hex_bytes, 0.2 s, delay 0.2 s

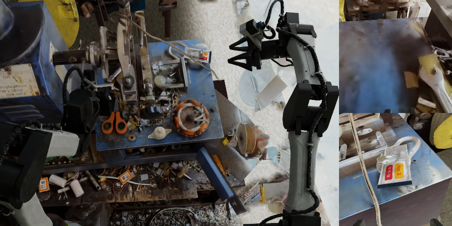R 208 844 568, -92 37 12, 19 17 97, 57. L -207 867 448, 12 47 87, 99 -9 -9, 14. Camera 904, 1 92 39, 100 -1 0

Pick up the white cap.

8008008008008008006567CC7F68158047DC805D99
